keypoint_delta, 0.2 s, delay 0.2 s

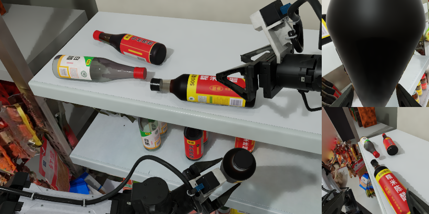R 104 354 441, -76 28 58, 64 20 74, 92. L 85 585 354, 88 -4 48, 46 36 -81, 59. Camera 867, -8 71 70, 99 11 0

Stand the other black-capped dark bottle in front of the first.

R510529532503521476481500486 L522517495471470557498515491
